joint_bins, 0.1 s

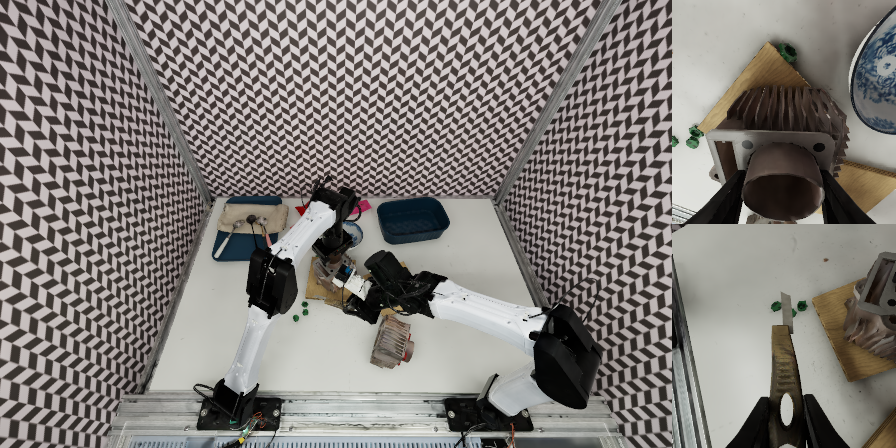R joints 48 88 60 -24 -19 -8, 225 32 141, 14 65 -75, 91 -39 -17, 23. L joints -29 137 134 -87 0 -70, 398 77 106, -1 0 -100, 64 -77 -1, 60. Camera -115 61 899, 63 1 -78, 0 -100 -1

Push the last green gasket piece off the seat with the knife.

124 124 125 129 140 131 24 128 130 135 122 128 128 210
